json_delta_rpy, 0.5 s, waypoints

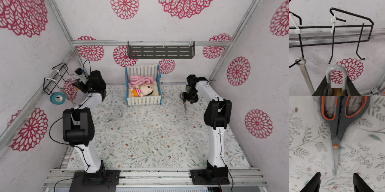R 485 -282 65, 8 -1 -100, -6 -100 1, 56. L 470 493 304, 20 98 0, 98 -20 -2, 28. Camera -57 52 804, 64 1 -77, 0 -100 -1

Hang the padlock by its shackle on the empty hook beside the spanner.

{"right": {"position": {"x": 3.7, "y": 0.7, "z": -11.7}, "rotation": {"roll": 0.4, "pitch": -0.4, "yaw": -0.4}, "grip": 0.60}, "left": {"position": {"x": -6.3, "y": 13.7, "z": 0.0}, "rotation": {"roll": 0.0, "pitch": 0.0, "yaw": 1.5}, "grip": 0.00}}
